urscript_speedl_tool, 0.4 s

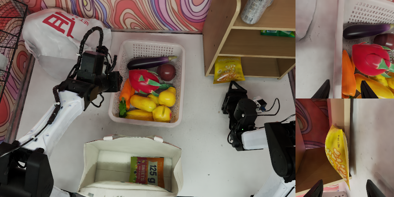R 333 856 405, 6 34 94, -3 94 -34, 59. L -115 763 398, 29 79 54, 96 -27 -11, 44. Camera 905, 1 92 39, 100 -1 0

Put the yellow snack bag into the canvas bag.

speedl(in_tool([0.001, -0.014, 0.054, 0.12, -0.02, -0.01]), a=5) # right
rq_move(84) # right
speedl(in_tool([0.000, 0.000, 0.000, 0.00, 0.00, 0.00]), a=5) # left
rq_move(127) # left
